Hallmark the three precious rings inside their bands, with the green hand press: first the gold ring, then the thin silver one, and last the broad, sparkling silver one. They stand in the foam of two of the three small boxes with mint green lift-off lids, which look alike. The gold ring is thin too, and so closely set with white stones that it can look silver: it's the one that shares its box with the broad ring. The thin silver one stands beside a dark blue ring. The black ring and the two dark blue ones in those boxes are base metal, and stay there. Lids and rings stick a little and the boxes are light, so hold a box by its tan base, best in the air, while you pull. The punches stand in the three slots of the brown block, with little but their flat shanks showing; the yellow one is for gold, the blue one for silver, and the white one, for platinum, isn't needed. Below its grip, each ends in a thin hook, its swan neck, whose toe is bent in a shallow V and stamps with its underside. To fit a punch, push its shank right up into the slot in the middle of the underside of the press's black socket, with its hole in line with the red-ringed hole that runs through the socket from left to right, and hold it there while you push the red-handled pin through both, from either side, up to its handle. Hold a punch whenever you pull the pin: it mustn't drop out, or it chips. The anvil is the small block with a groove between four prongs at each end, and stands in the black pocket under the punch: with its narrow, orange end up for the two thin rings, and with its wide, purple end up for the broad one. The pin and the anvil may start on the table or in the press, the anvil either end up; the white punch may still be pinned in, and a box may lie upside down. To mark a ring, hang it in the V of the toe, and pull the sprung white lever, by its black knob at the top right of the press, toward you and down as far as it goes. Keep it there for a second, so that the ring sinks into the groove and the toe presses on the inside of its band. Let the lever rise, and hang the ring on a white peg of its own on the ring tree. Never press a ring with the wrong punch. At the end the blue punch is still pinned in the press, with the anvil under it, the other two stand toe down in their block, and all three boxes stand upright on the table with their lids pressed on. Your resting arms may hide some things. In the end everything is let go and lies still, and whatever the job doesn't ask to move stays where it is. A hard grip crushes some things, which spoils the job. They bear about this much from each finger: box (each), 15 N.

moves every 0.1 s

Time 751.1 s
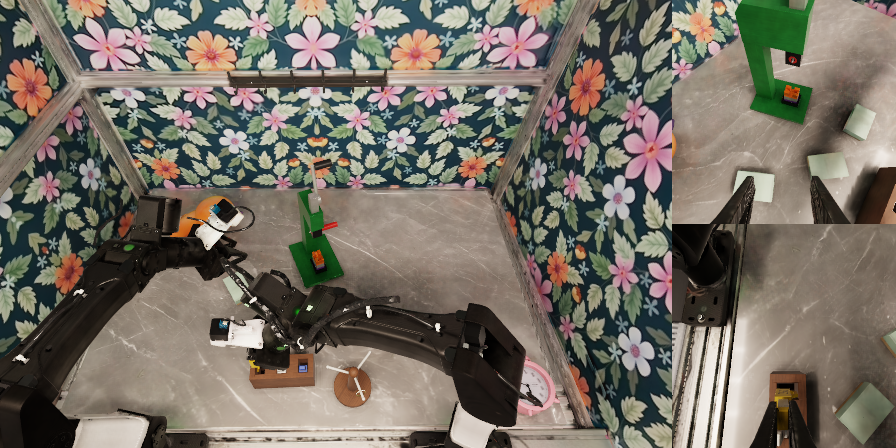C551 R458685313439579497496501600008 L449664363560564547563497422040

L498498501
hold
hold
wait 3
R499501502
R499504503500500500494
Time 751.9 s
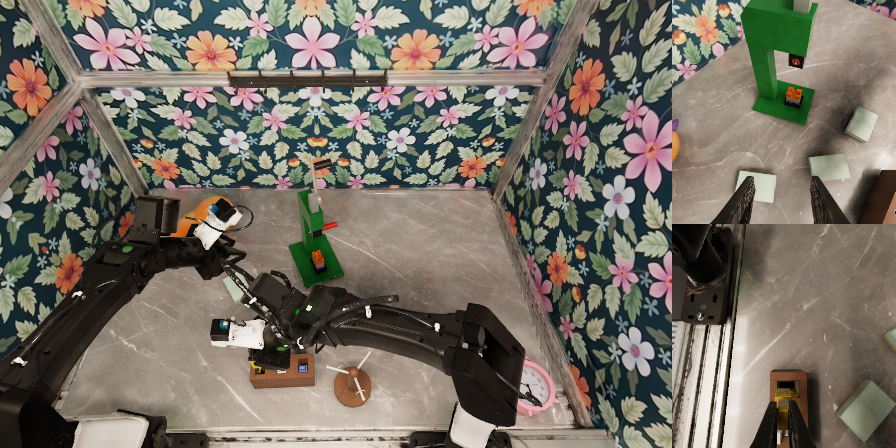C551 R459686313440580497497501600008 L448664363560564548564498423040

R499510503
R499515503
R499521502
R501530500
R503526499
